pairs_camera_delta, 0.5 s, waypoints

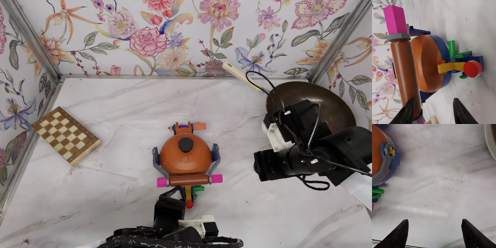R 215 106 562, -7 27 96, 98 -14 11, 70. L -22 195 580, 24 -38 89, -11 90 41, 51. Camera 696, 1 -58 -81

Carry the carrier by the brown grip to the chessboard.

R: position x=+0 y=+0 z=+0 rotation rx=+0.0 ry=-0.1 rz=+0.0 grip=+1 | L: position x=+17 y=-25 z=-22 rotation rx=+2.1 ry=+6.7 rz=-5.3 grip=+1
